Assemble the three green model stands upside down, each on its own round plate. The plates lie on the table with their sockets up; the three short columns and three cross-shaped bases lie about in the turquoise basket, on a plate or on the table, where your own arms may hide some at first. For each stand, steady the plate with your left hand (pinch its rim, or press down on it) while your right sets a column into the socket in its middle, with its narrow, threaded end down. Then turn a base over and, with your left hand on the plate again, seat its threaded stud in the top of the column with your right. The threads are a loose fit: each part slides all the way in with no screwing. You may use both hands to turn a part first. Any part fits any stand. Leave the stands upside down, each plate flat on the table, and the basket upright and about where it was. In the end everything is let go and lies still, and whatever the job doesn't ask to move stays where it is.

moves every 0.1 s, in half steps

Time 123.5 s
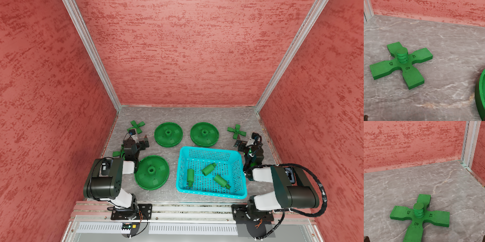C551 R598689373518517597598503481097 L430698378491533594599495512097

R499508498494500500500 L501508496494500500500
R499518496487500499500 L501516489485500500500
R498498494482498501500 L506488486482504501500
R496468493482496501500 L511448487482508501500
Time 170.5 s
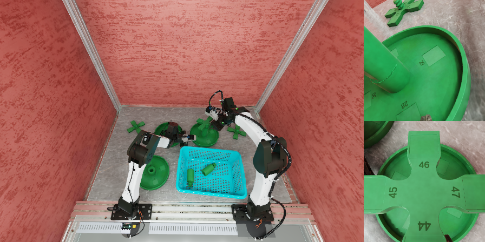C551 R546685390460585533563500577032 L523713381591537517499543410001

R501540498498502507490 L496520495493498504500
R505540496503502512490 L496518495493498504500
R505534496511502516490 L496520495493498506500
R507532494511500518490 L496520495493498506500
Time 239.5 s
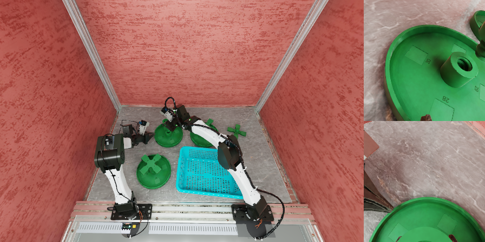C551 R471688398429558540549501587040 L453710391572541556569466436001

R500526508 L515540479494508493500
R502528508499502498490 L514544475492508494500
R502526506 L513544472490506492500
R502522506 L512540470488506493500
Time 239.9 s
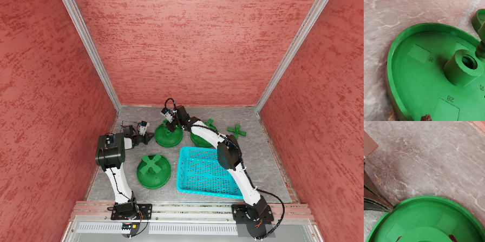C551 R471690398429558540550500587040 L453712392572540557569467435001

R502516506 L512538470488506493500
R502512506 L513534472488506493500
R502512506 L513532472488506493500
R501512504 L512532470488506493500
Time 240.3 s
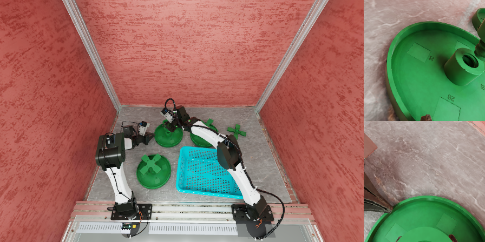C551 R471691398429558540550500587040 L453712391572540557569467435001

R501512504 L512532470488506493500
R503512503 L511530472488506495500
R503508503 L508530477486504495500
R502504501 L505530480487500497500
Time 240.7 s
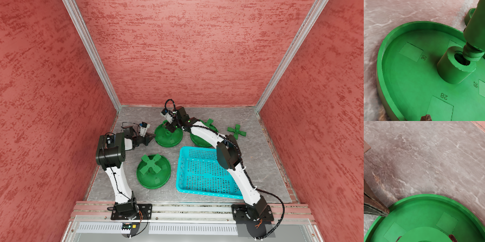C551 R471692398430558540550500587040 L454712390575537554566466432001

R501500502 L502530483485498500500
L500530484485498500500
L501528487485498500500
L499528488485496500500
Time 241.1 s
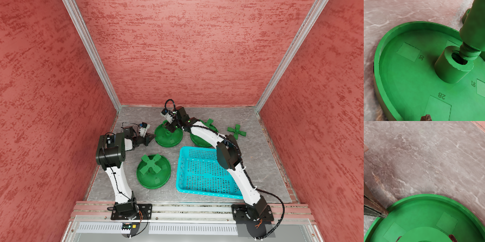C551 R471692398430558540550500587040 L455712390576536554565467432001

L499528488485496500500
L499528488484496500500
R504504499498500499490 L499528488484496500500
R508512498 L499528488484496500500
R511518495495500495490 L499528488484496500500
R512520492495498495490 L499528488484496500500
R511516493 L499528488484496500500
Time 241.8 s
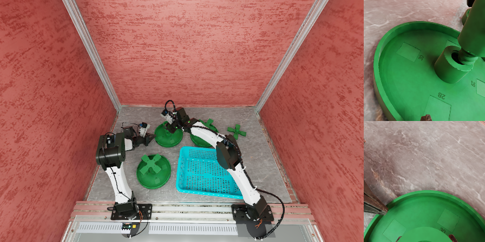C551 R471694398430559540550501587040 L455712390576536554565467432001

R511518493 L499528488484496500500
R509518493 L499528488484496500500
R508520492497498497490 L499528488484496500500
R508524490 L499528488484496500500
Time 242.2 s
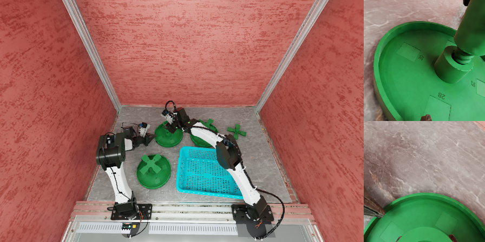C551 R471695399429557541550500587040 L455712390576536554565467431001

R508526490495498497490 L499528488485496500500
R509530489493500496490 L499528488484496502500
R509530489493500496490 L499528488484496502500
R506518492 L497528490486494502500
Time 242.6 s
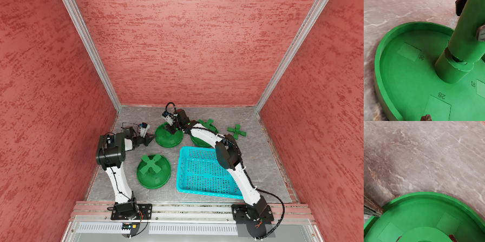C551 R471697398429557540549500587040 L455712389577536553564466431001

R505514495496500499490 L495528491484494502500
R501510498498500501490 L495528491484494502500
R500508500499500502490 L495528491484494502500
R500506500501500504490 L495528491484494502500
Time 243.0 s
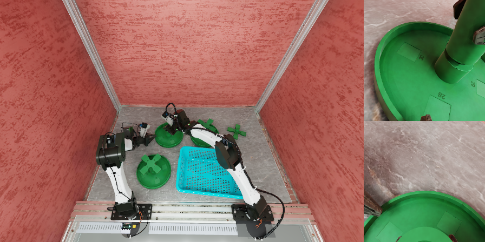C551 R471698398429557541549500587040 L455712389577536553564466431001

R500504500504500507490 L495528491484494502500
R502504499505500511490 L496528493484494502500
R503504497505500511490 L496528493486494504500
R506502492503500512490 L496528493486494504500
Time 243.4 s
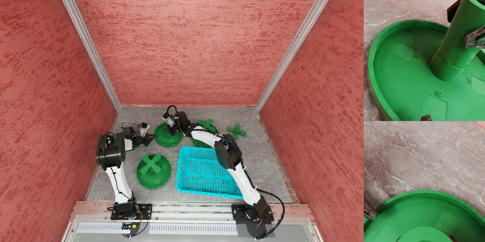C551 R471700399427553543549498587040 L455712389577536553564466431001

R508500490504500514490 L496528493485494504500
R509502489503500512490 L496528493485494504500
R509504487503498512490 L496528493486494504500
R508506490501498510490 L496528493486494504500
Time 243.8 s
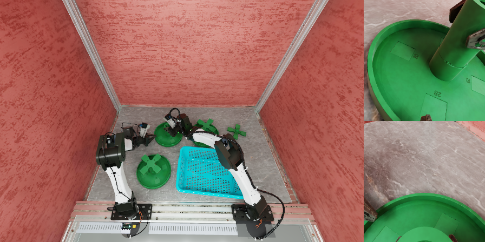C551 R472700399423544546550497587040 L455712389577536553564466431001

R508508490500498508490 L496528493485494504500
R508510490 L496528493485494504500
R507512488497498503490 L496528493485494504500
R505512488 L496528493485494504500
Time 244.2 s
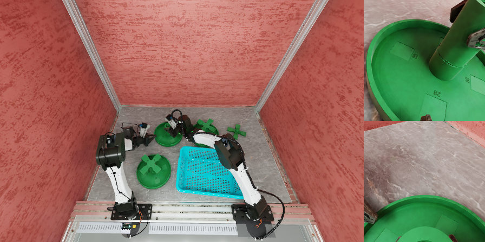C551 R472700399421540547550498587040 L455712389577536553563466431001

R505514488 L496528493485494504500
R505514488 L496528493485494504500
R505514488495498497490 L496528493485494504500
R505514488495498497490 L496528493485494504500
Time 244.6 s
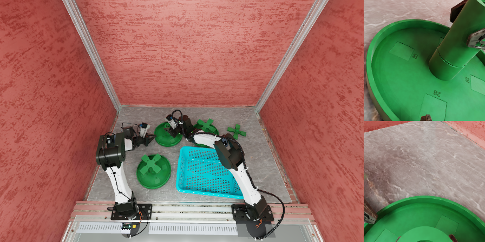C551 R472700399421539547550498587040 L455712389577536553563466431001

R505514488495498497490 L496528493485494504500
R506514490493498496490 L496528493485494504500
R506514490493498496490 L496528493485494504500
R505514488493498496529 L496528493485492504500
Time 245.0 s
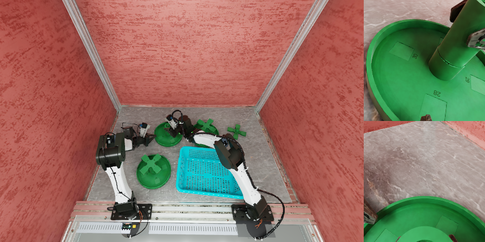C551 R472700399421539547550498587040 L455712389577536553563466431001

R505514488493498496529 L496528493485492504500
R505514488493498496526 L496528493484494502500
R500500494 L496528493484494502500
R498488499 L496528493484494502500
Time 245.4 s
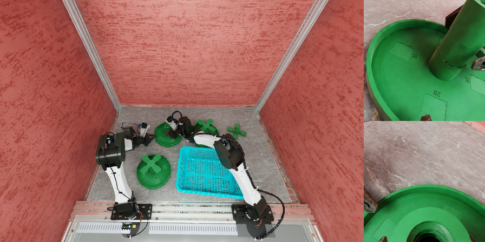C551 R473704397422543545550500587067 L455712389577536553563466431001

R496484501 L496528493485492504500
R496472507507500504500 L498512499496496501500
R497460513512502505500 L500494506506500500500
R506446507510502506500 L498488509509500502500
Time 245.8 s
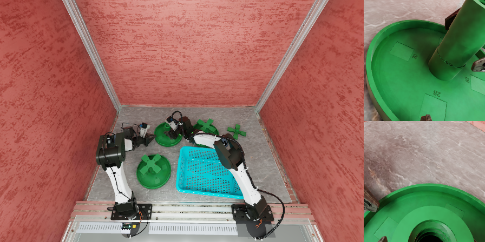C551 R473704397422544544549500587067 L455712389577535553563466430001

R514432498510500506500 L497480513511500503500
R535418492503506503500 L494472510509500504500
R553408488496512501500 L491464507509500502500
R592394479483532498500 L489450499502500501500
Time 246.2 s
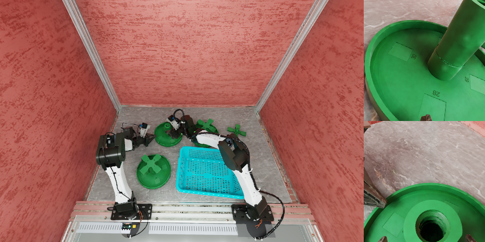C551 R478697394423545545551502586067 L455712389578535553563467430001

R624390468470548496500 L490436492498500501500
R653402454463562494500 L485418490492496502500
R668414448462570492500 L478400494493492504500
R682448446462576490491 L478394504499492504500
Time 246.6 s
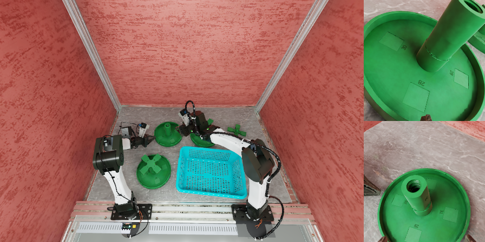C551 R498679385436554555571513570066 L455708384578540549563457435001

R691476448463580485491 L479398514504492507500
R698500452466584482494 L484418519508494506500
R704508457471588479500 L487434520512496507500
R706510464478590479500 L487440522516496506500
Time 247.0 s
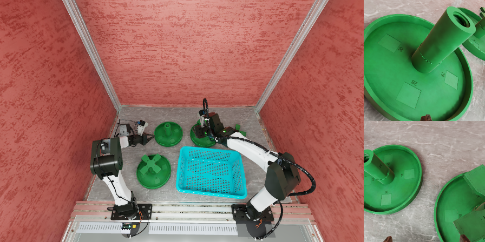C551 R525676377463567564592516537059 L454704382577543547564453439001

R707508470483592478500 L487438527521496507500
R706512487490596480500 L485436529523496508500
R703516500495598481500 L486436531525496508500
R694532526500598484500 L486434531525498508500
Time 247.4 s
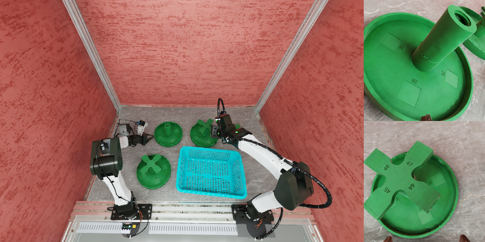C551 R550677376494573568599510499059 L454704382576544547564453439001

R686544544504598484500 L489440528522498506500
R668558551506590484500 L491456521518498503500
R653574551504580484500 L496484509509500502500
R614554539505560486500
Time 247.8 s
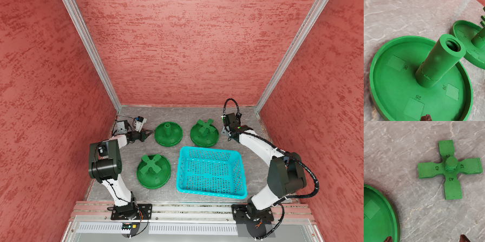C551 R578689383530574560588502453059 L452695386575541552566462435001

R587530528507542488500 L500506500
R548504518508526492500 L500506500
R529490515511516493500 L500506500
R522488511508512492500 L500506500
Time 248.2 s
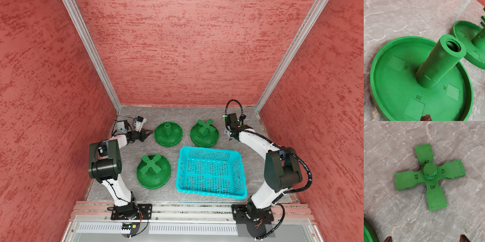C551 R584692385537574556583501444059 L452695386575540553566462435001

R520488511506510492500 L500506500
R519490509506510492500 L500506500
R517490510504508493500 L500506500
R515490508504508493500 L502506499
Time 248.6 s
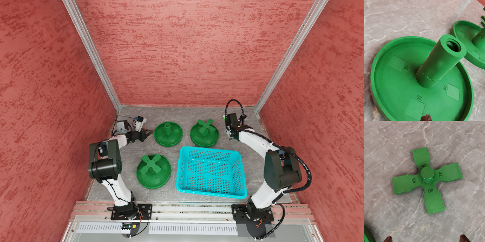C551 R585692385540572556581500442059 L452695386575540553566462435001

R510492508503504495500 L502506499
R505494503 L502504499
hold
hold
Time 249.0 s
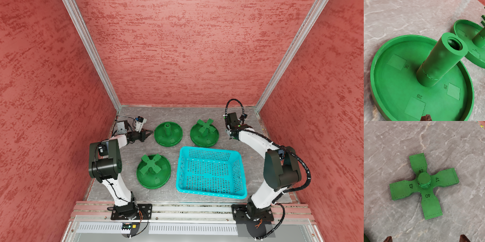C551 R586691386543571557580499440059 L452696386575541552566462435001

hold
hold
R497502513502496501500
R497504526505494503500
R515532556507494502500
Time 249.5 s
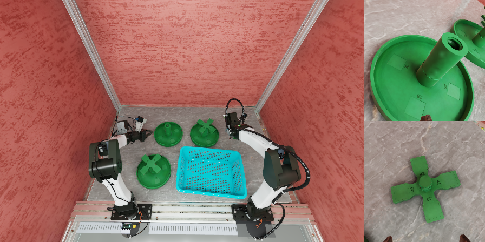C551 R587691388543569558580500440059 L452696386575541552566462435001

R530560581509492502500
R547592587503492503500
R553606581499492502500
R540584570501492504500
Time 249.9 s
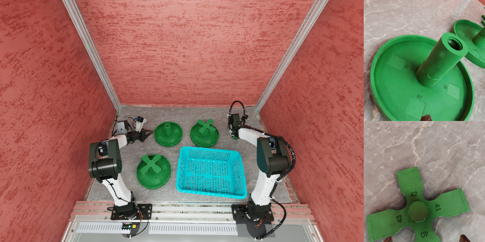C551 R598707398545571555579498438059 L452696386575541552566462435001

R525558562503492503500
R509532547505490505500
R500520537505492505500
R496512522504492505500
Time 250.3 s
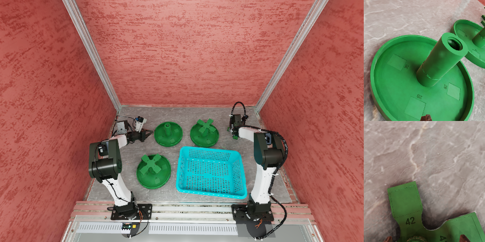C551 R602714404545570555579498438059 L452696386575541552566462435001

R491510513501492504500
R489506507501492504500
R489506505499494504500
R489508505499494504500
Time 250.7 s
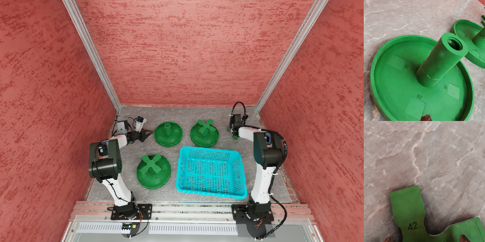C551 R602714405544569557579499439059 L452696386575541552566462435001

R490508503499494504500
R492508502499494502500
R494506502
R498506499
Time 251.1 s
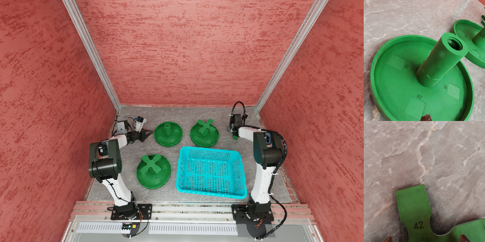C551 R601714406542570558581500441059 L452696386575541552566462435001

R499506498
R499504496
R501504496
R501504496
R501504496
R501504496
R501504496
R501504496
R501502498
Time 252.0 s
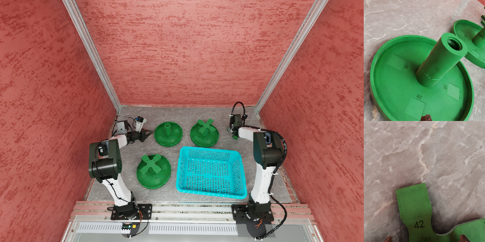C551 R601715406542570558581500441059 L452696386575541552566462435001

R501502498
hold
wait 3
R500498500500502500460
R500498500500502500460
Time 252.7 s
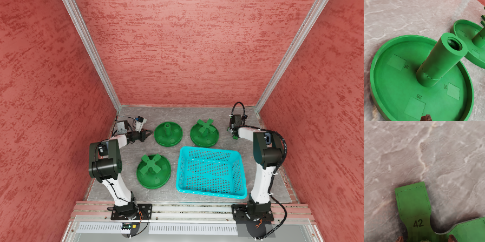C551 R601715406542570557581500441032 L452696386575541552566462435001

R500498500500502500461
R500498500500500500477
R500498500500500500478
R500498500500500500478
R501498498498500501490 L504498501495498497500
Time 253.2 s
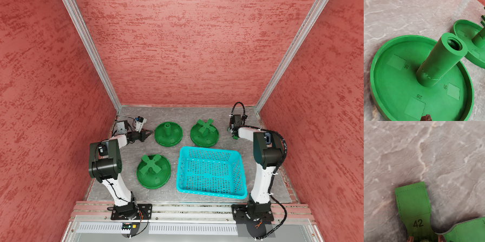C551 R601715406542570557581500441023 L452696386575541552566461435001

R500496494496500499490 L508496500491496496500
R501478489492502500490 L521478500481490491500
R500460484490502501490 L535462501473484485500
R475416490504504522490 L556430501469480479500
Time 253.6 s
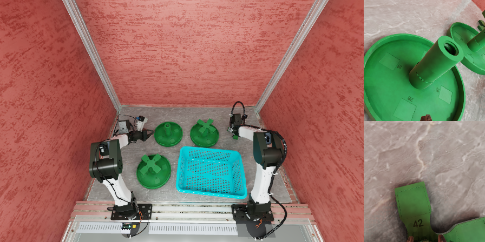C551 R601714405542573554581498441023 L456695386576541550565451442001

R448372500522506542490 L569400502468476475500
R420322510543508565490 L572388497471474471540
R401286519559510579490 L573394493472472466540
R378288515566508588490 L568412483471472462540
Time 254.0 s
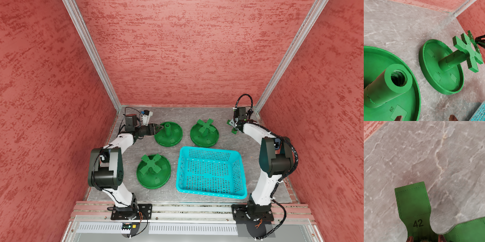C551 R593693405527572564573529438023 L470679384579536550560435454045

R357306508569504591490 L566428476470472458540
R339336496565500594490 L566434469471478454537
R331352488566498596490 L566430469474482451518
R330366478566496596490 L566424467479488448500
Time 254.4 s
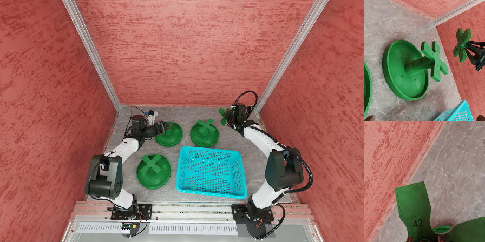C551 R571673403502556583550571451023 L483671378583527549545416469086

R333364475569496599490 L563420466483494447500
R337364474573496600490 L553430467487498454500
R344360474576498604490 L544440471489502461500
R356380473574502602490 L527454478495500472500
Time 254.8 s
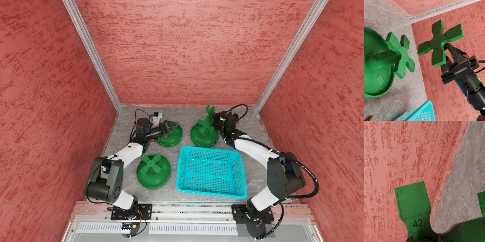C551 R544665398481530593515595473023 L492665373588514546526406478086

R370398471571506599490 L516464481499500482500
R388444469555508588490 L505474486501498489500
R402486461542506578490 L501478489504498493500
R434494462530504558490 L500480492505496496500
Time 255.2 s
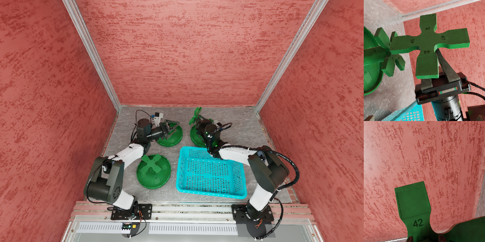C551 R523667392476505597481598491023 L493663372589510545521404480086

R458486468522502544490 L498482492508496498500
R485464481519502530490 L498484492508496498500
R497456488517502522490 L496486493508496498500
R502464493514500515490 L497486497506496498500
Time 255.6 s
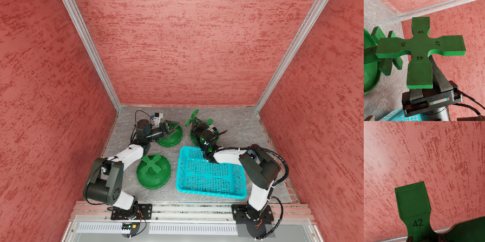C551 R519667390478496597469595496023 L494662371589509545520404479086

R500474494511498509490 L498490501
R498480492508498506490 L499496502
R496484493505498505490
R496486495505498503490 L499504502
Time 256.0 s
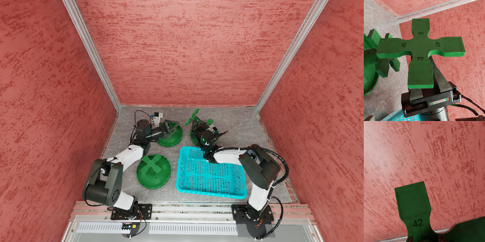C551 R519665390478494597467594499023 L494661371589508546520405477086

R496488495
R496492495
R497496497
R495496497
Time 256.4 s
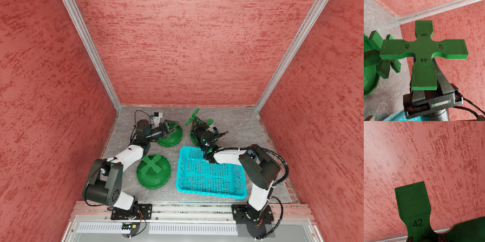C551 R519664389478492597466594500023 L493661372588508546520405478086

R498496499
R498496499
R500496500
R500496500
R500496500
R500496500
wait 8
L504504505499498502500
R500496500 L508506512499496502500
R500496500 L530508525
R500496500 L549508536
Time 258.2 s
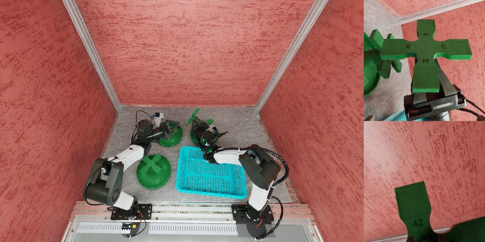C551 R519664389478492597466594500023 L495662372588509547521405479086

R500496500 L564506545
L565498547502496501500
L553490541
L544488540504496499500
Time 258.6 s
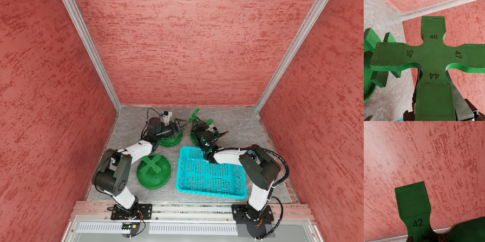C551 R519664389478492597466594500023 L506664376589511545522404480086

L532490533504496499472
L526492528504496499472
L516492520504496499485
L509490516
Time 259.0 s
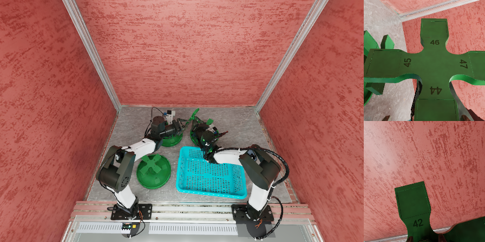C551 R519664389478492597466594500023 L510665379589511545522405480058

L504488515
L504488514
L504486514
L506486513
L505488511
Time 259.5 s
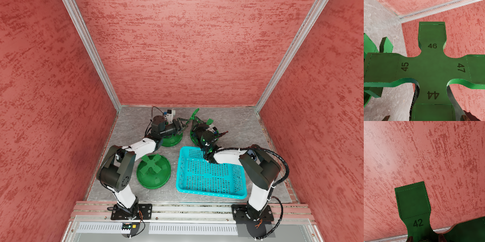C551 R519664389478492597466594500023 L510664380588511546522405479058

L504492507
L501498504
hold
hold
